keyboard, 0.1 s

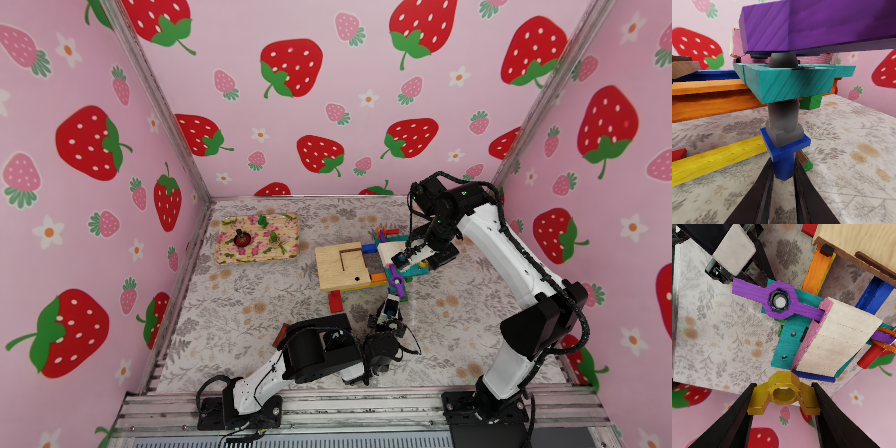R 232 657 417, -4 100 9, -48 -10 87, 57. L 163 812 371, 31 4 95, 95 -2 -31, 21. Camera 893, 0 78 63, 100 0 0

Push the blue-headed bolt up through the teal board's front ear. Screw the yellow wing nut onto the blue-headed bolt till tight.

R> x41 L> x21
